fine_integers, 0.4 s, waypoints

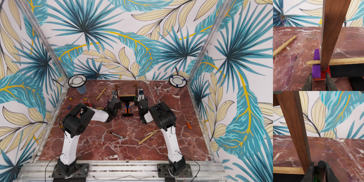R 524 -102 81, 99 13 -11, 13 -99 0, 21. L 488 87 60, 92 2 -40, 2 -100 -1, 22. Camera -110 -60 911, 63 -2 -78, 0 -100 2
52356,-10151,8063,-22697,-1496,-20392,2135,48760,8701,6029,-26114,-112,-17091,2212

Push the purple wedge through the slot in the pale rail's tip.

51372,-10681,8312,-22713,-1316,-20503,2166,45832,11033,9189,-25042,959,-16642,6324
